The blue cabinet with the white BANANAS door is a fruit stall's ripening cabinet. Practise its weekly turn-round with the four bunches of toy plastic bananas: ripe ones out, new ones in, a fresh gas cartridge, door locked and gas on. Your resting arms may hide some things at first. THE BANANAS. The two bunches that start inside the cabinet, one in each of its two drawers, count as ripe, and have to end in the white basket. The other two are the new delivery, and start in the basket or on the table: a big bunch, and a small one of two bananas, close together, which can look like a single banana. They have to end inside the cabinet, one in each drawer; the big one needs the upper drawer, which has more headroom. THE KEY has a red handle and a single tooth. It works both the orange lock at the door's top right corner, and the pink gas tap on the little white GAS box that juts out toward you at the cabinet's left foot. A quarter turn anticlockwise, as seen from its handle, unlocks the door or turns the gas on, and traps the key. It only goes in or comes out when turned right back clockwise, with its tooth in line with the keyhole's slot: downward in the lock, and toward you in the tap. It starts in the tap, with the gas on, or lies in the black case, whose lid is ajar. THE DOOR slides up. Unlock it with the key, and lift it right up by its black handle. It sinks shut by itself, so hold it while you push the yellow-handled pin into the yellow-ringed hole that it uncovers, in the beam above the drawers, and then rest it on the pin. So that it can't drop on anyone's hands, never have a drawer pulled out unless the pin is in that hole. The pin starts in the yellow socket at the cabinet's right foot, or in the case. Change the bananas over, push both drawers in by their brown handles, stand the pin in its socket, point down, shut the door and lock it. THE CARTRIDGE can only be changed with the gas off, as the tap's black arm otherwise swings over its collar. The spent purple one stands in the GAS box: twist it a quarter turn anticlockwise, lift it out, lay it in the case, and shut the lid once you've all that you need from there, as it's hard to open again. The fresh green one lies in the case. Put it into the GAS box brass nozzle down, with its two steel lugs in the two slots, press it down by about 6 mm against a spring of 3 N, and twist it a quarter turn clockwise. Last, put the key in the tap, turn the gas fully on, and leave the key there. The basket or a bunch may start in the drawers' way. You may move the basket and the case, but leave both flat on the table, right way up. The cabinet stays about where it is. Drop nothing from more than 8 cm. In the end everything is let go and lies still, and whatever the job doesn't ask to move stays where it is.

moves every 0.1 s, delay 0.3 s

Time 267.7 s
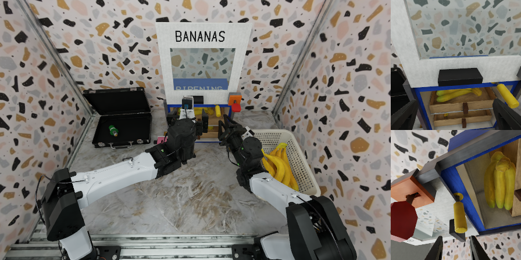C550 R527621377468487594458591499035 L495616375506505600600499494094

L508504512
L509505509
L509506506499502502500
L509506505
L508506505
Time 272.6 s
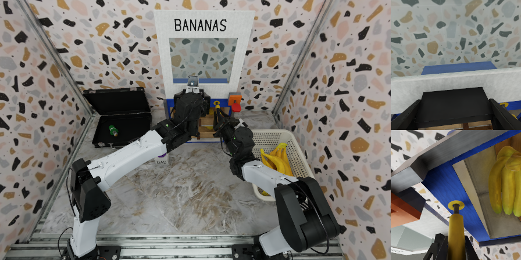C550 R522620387468486594457590499018 L499610391506511599600502494082

R499502500 L501484500507502499490
R500502500 L501487500507502499490
R500502500 L501487500507502499490
R500502499 L501485499507502499490
R500502499 L501482499507502499490
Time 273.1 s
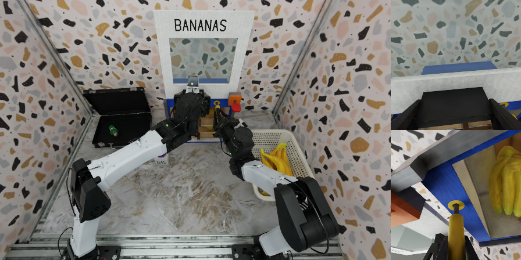C550 R522620387469486594457590499018 L499611391506511599600502494082

R500502499 L501480499507502499490
R500502499 L501479499507502499490
R500502499 L501480499507502499490
R500502499 L501480499507502499490
R500502499 L501480499507502499490
R500502499 L501479499507502499490
L501479499507502499490
L501480499507502499490
L501480499507502499490
R500502499 L501479499507502499490
L501480499507502499490
R501502489 L501480499507502499490
R501502478 L501479499507502499490
R501501467 L501480499507502499490
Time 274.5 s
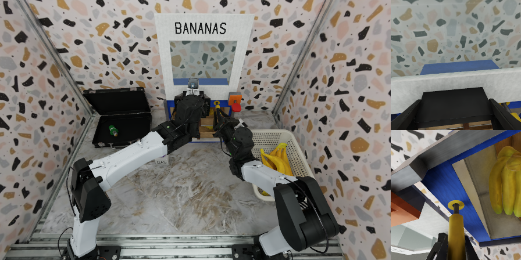C550 R522620387469485594457590500018 L499612391505511599600502494082

R501500463498500499490 L501480499507502499490
R505505468491500498490 L501480499507502499490
R511509475484499497490 L501480499507502499490
R517514482479500497490 L501480499507502499490
R517522486475499496490 L501480499507502499490
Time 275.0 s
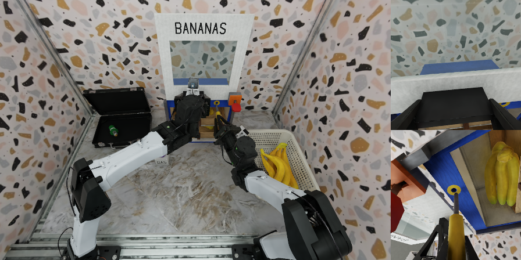C550 R521621376467486593457590498018 L499612391505511599600502494082

R517528491472498496490 L501495499505502499490
R515527494472497496490 L501510499504502499490
R509515495480497498490 L501509499504502499490
R507511495483497499490 L500515499503502499490
R507509496484497499490 L500518499502503499490
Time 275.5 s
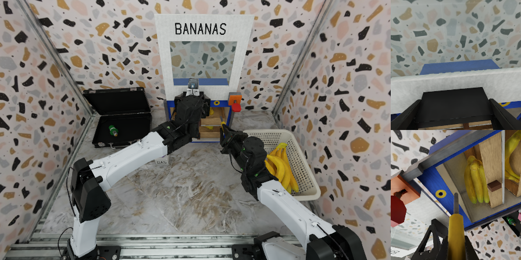C550 R527628371467511594461589476018 L499614391505512599600502494082

R510505499484498499490 L500524499502503499490
R511504501484498499490 L500528499501503499490
R510508501483498499490 L500531499499503499490
R510513500482497498490 L500533498498503499490
R510513499482497498490 L500537498497503499490
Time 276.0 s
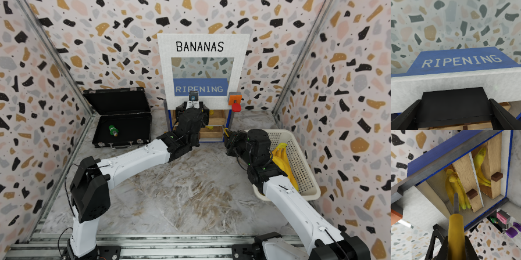C550 R531635371465532588463582456018 L499627391505513599600502495082

R510512499483497497490 L500541498496503499490
R509510499484497497490 L500542498496503499490
R510511499483496497490 L500544498495503499490
R511511500483496497490 L500546498495503499490
R511511500483497498490 L499546498494503499490
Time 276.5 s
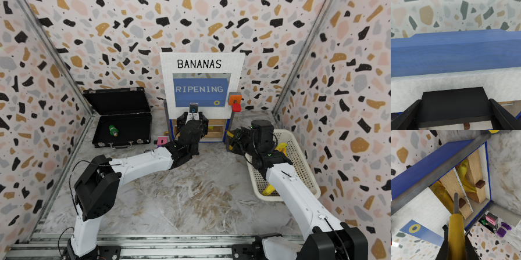C550 R535642372465551579465571439018 L499642391505515599600503495082

R510511501483497498490 L499548497494503499490
R510511502482496498490 L499549497493503499490
R511511504482496497490 L499550497493503499490
R511511505482496497490 L499552497493504499490
R511512504482497498490 L499555497493504499490
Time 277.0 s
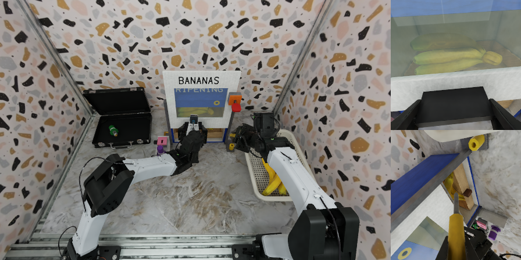C550 R538648375464566566468558425018 L499659391504519598600503495082

R511512504482497498490 L499555496492504499490
R511515505481497498490 L499556496492504499490
R509516505482497498490 L499556496491504498490
R508516503482498498490 L498554496491504498490
R506513498485498499490 L498544496492504498490
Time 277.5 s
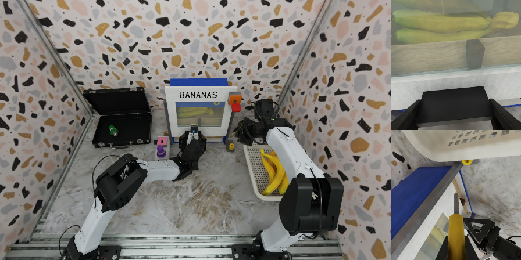C550 R542654380465579550472542414018 L499676391503523597600504496082

R506511498487499499490 L498539496492504498490
R506510498489499499490 L499534496493504498490
R505510500490500499490 L499532496493504498490
R505510500491500499490 L499529496494504497490
R505507498492500499490 L499530496493504498490
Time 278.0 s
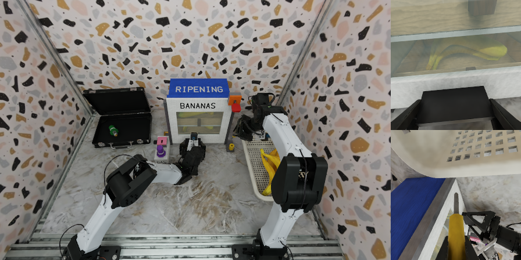C550 R544661384465586537474529408018 L498690390503527596600505496082

R505504497493500499490 L499530496493504498490
R505501495495500499490 L499529496493504498490
R505500495496500499490 L499526496493504498490
R505500494496501499490 L499523496493504498490
R505500495496501499490 L499520496493504498490
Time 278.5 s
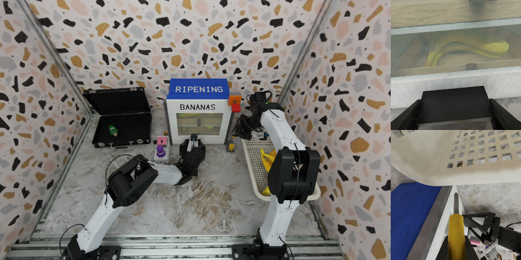C550 R544664386465588531475523406018 L498691390503527596600505496082

R505500495497501499490 L499518496493504498490
R505500495497501499490 L499516496493504498490
R505500496497501499490 L499516496493504498490
R505500496497501499490 L499516496493504498490
R505500496497501499490 L499516496493504498490
R505500496497501499490 L499516496493504498490
R505500496497501499490 L499516496493504498490
R504500496497501499490 L499516496494504498490
R503500497 L500515496494504497490
R502501498 L500515496494504497490
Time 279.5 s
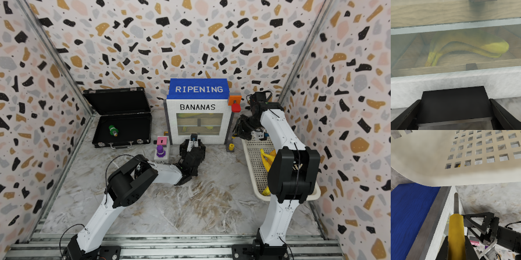C550 R544665386465589530475522406018 L498691390503527596600505496082

R501502499 L500516496494504498490
R501501499 L499516496494504498490
L500516496494504498490
L500516496494504498490
L500516496494504498490
